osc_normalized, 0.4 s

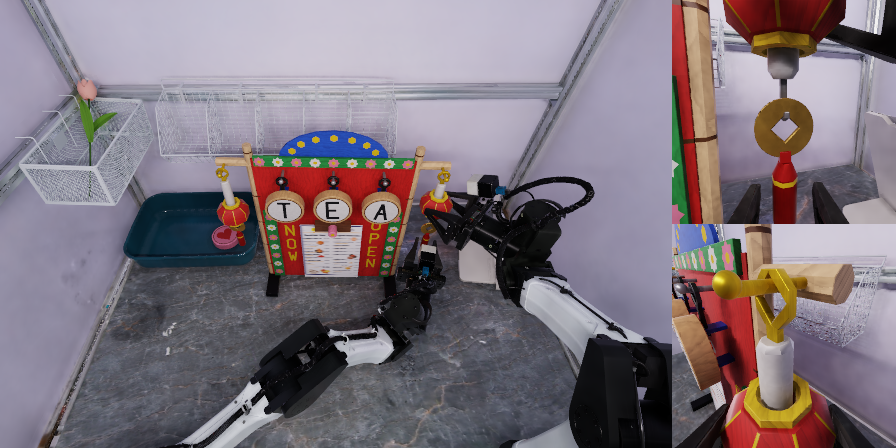R 447 -217 307, 68 73 1, 73 -68 -1, 60. L 439 -214 186, 91 -26 32, -28 -96 1, 35. Camera -57 18 817, 66 -4 -75, -3 -100 2

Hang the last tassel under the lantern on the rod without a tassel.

[0.000, 0.000, 0.000, 0.000, 0.000, 0.000, -0.05, -0.052, 0.049, 0.035, -0.036, -0.022, 0.011, 0.19]
